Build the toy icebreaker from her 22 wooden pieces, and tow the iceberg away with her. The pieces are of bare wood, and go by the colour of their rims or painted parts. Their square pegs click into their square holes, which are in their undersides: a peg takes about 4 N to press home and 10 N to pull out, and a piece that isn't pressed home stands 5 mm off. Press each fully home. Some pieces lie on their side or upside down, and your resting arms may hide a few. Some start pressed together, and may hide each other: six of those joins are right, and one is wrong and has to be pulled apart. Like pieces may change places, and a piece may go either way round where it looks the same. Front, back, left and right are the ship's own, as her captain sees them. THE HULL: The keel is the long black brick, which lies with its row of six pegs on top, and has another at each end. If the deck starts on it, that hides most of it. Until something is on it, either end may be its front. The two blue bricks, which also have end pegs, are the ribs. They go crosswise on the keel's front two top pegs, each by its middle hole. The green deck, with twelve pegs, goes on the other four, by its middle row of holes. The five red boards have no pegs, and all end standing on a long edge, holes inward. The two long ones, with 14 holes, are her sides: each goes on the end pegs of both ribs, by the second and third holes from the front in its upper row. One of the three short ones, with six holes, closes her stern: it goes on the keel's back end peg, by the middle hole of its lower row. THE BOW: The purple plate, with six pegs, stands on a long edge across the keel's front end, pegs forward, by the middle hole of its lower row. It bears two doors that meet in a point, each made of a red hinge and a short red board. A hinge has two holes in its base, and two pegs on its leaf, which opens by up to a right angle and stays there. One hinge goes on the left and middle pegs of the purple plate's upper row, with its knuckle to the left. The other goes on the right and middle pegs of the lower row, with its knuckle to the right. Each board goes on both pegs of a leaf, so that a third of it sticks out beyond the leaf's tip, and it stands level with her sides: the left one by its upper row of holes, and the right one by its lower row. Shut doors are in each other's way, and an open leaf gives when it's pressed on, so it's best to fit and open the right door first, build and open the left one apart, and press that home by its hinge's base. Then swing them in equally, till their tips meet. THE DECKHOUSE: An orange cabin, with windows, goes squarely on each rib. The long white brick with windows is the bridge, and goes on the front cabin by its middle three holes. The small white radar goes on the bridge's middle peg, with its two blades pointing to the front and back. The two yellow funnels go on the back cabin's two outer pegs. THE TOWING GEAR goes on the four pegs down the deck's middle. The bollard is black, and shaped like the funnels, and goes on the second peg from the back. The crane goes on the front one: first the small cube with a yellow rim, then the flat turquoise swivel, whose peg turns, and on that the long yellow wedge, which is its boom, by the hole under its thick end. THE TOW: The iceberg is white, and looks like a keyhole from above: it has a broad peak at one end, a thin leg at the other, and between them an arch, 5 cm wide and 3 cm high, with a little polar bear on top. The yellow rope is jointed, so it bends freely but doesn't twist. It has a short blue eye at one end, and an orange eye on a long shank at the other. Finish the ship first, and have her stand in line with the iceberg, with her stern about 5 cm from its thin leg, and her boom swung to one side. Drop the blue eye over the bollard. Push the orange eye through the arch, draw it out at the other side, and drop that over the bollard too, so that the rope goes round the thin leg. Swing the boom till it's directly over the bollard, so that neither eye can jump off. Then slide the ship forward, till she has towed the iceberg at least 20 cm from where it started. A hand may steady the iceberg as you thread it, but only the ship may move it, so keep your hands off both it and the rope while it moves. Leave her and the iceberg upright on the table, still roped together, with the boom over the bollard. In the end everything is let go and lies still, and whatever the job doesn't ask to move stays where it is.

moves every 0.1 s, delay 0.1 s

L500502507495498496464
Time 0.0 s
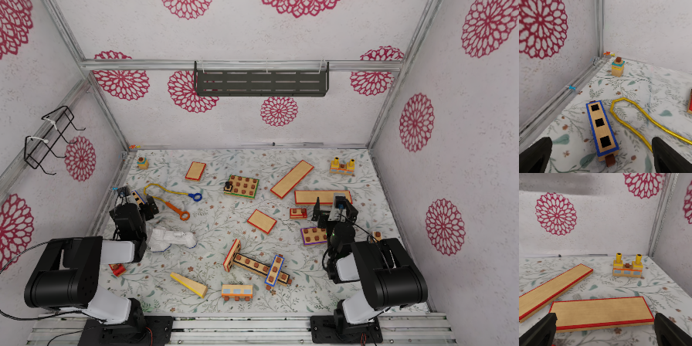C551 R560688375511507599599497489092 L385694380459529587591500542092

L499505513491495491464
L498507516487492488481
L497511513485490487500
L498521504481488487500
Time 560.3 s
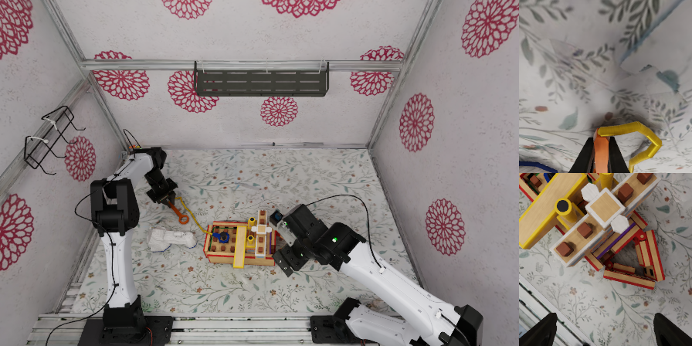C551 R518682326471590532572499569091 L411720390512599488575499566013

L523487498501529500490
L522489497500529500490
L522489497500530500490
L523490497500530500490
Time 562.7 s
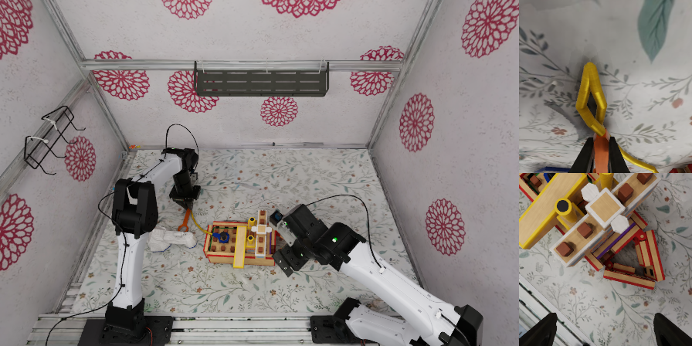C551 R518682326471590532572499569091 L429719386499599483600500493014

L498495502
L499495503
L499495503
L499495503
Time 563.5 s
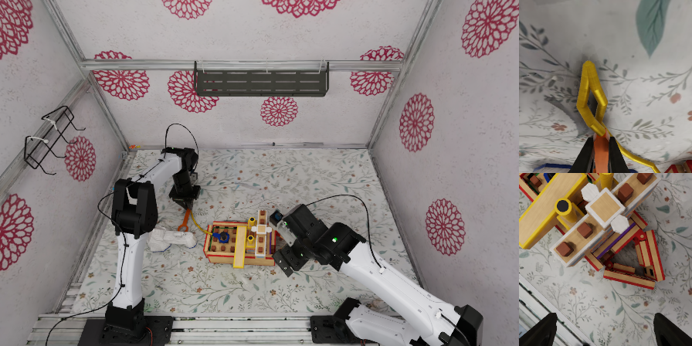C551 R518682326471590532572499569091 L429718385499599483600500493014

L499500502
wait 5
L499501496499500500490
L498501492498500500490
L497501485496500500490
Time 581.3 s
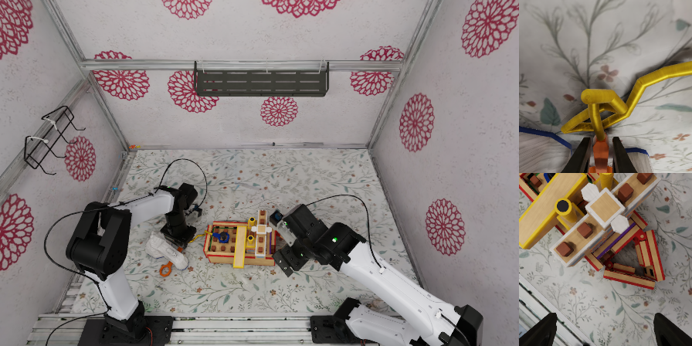C551 R518682326471590532572499569091 L429718348494599485591499458021

L500468498
L500466497
L496454501501508497500
L492443503502515493500
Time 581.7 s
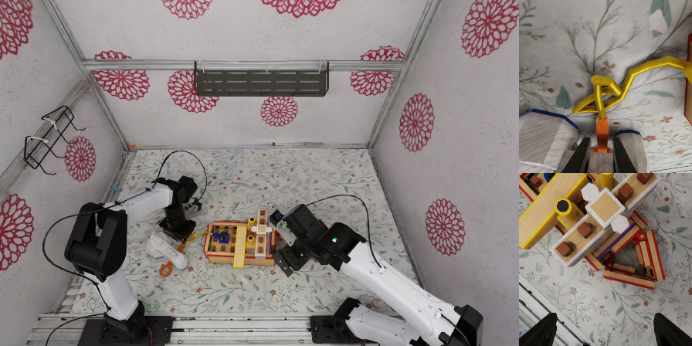C551 R518682326471590532572499569091 L430712349494599484591499458021

L488436500504521490500
L485435494504524489500
L482450480504526489500
L483464470504528490500
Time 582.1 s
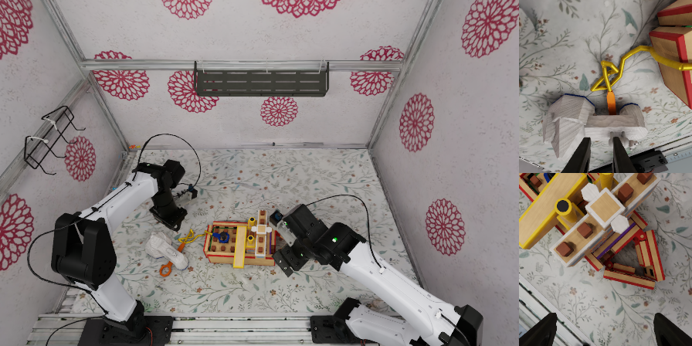C551 R518682326470590532572499569091 L427692352502600492581494442021

L483477464505528490500
L485484462506529491500
L488500462507527492500
L490513462507526493500
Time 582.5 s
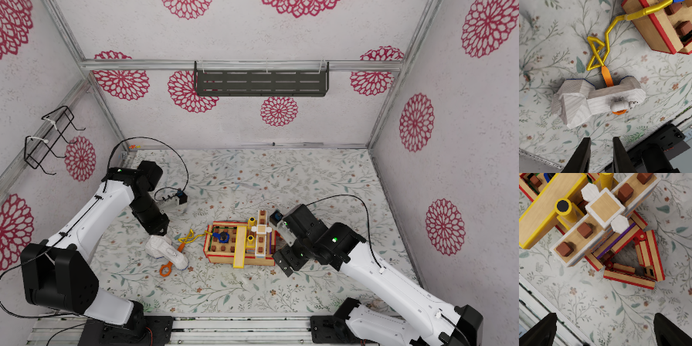C551 R518682326470590532572499569091 L422687343508600496567492426021

L493519468507522493500
L495523476509519494500
L497526480511518494500
L498530478511517495500
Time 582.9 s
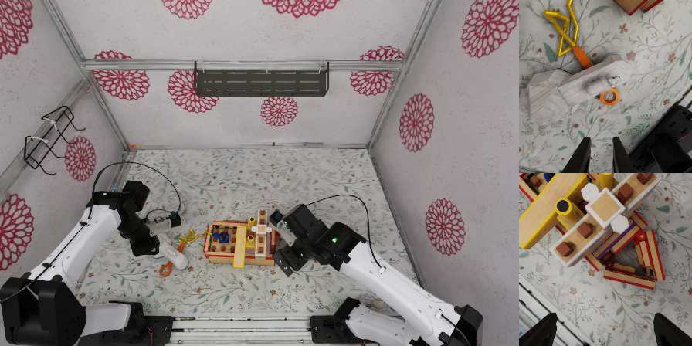C551 R518682326470590532572499569091 L418695329513599497550491414021

L499521487510514496500
L501522493510512496500
L503523498509510496500
L503526495508509497500
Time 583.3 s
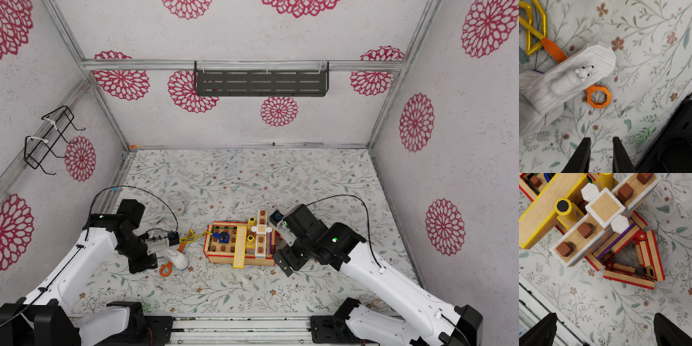C551 R518682326470590532572499569091 L417703323516599501540494408021

L503522497508507497500
L503514501508506497500
L504512504507504497500
L504511506506503498500
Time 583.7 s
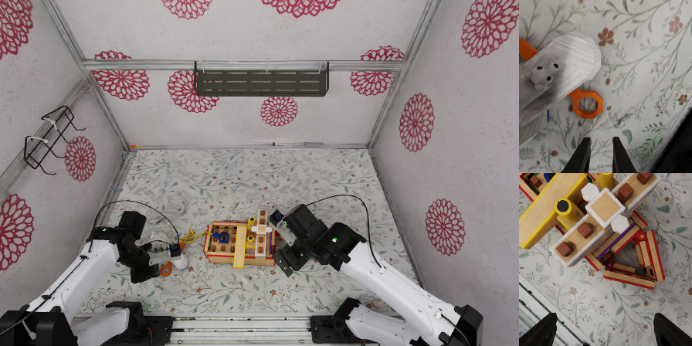C551 R518682326470590532572499569091 L417709321517599503535497406021

L504511505505502498500
L505510505504502498500
L505509504503502498500
L505510503502502498500
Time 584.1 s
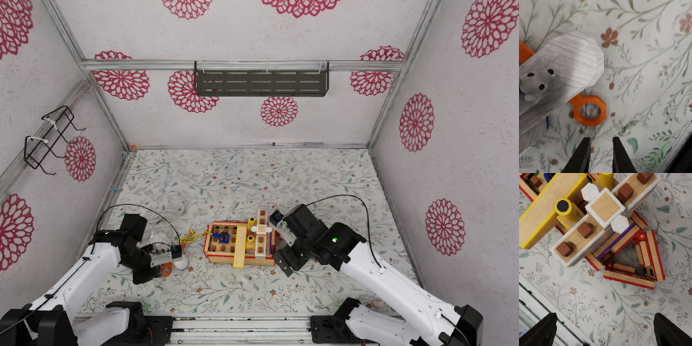C551 R518682326470590532572499569091 L418712321517598505535499406021

L506510502502502498500
L505508502502502498500
L505505502503501498500
L504502502503501498500
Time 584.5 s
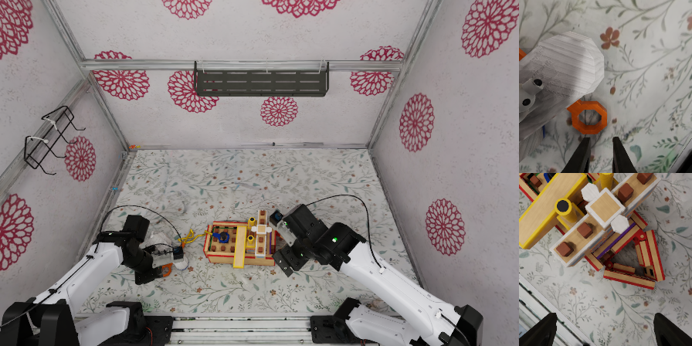C551 R518682326470590532572499569091 L418714322517598505534499406021

L504502500
L504501500
L504501500
L503500500
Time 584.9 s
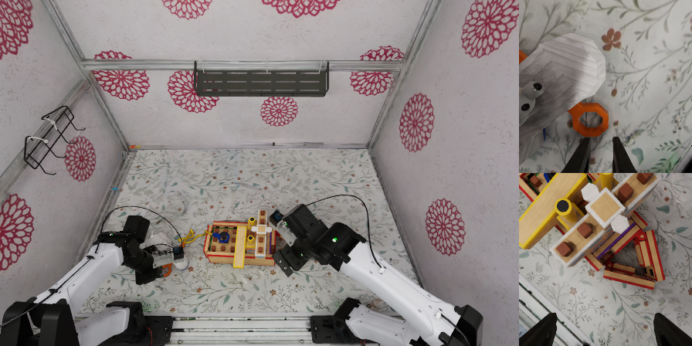C551 R518682326470590532572499569091 L418715322518598506533499406021

L502500501
hold
hold
hold
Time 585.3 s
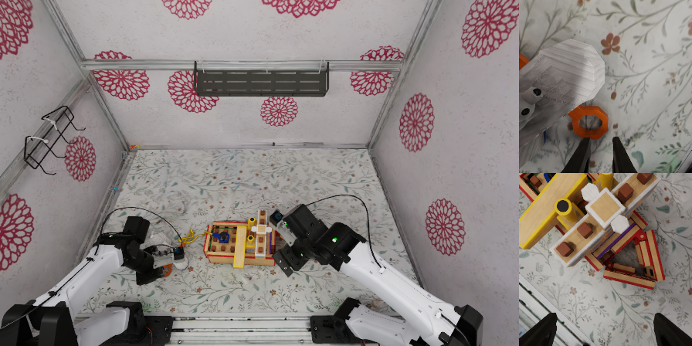C551 R518682326470590532572499569091 L419715322519598507533500406021

hold
L500505499501500500500
L500509499502500499500
L501511499503500499500
L501508502504500499500
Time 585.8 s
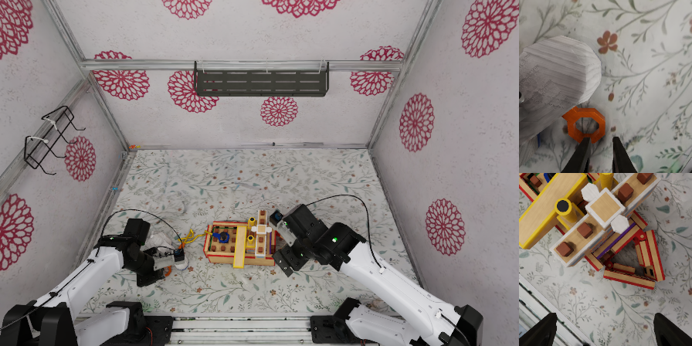C551 R518682326470590532572499569091 L419717321519598507533500406021

L501507505504500499500
L502507506504500499500
L502508505
L502508503
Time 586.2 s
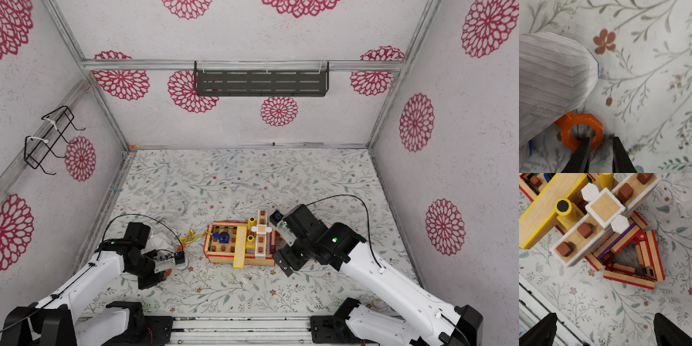C551 R518682326470590532572499569091 L420720321520597511533503406021

L501504503
L500502502
hold
hold
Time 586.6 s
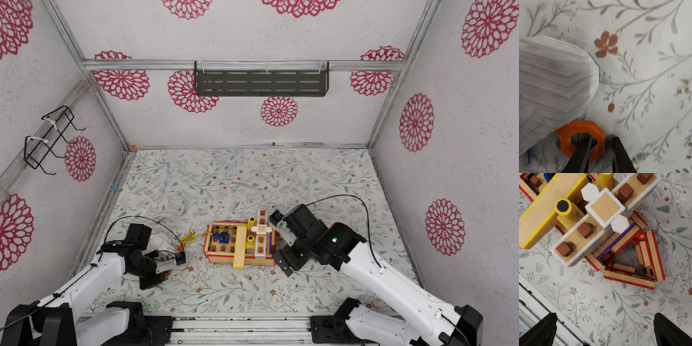C551 R518682326470590532572499569091 L420721322521597511532504406021

L500501500499499500495
L500501500499499500495
L499501500499500500490
L499501500500500500492
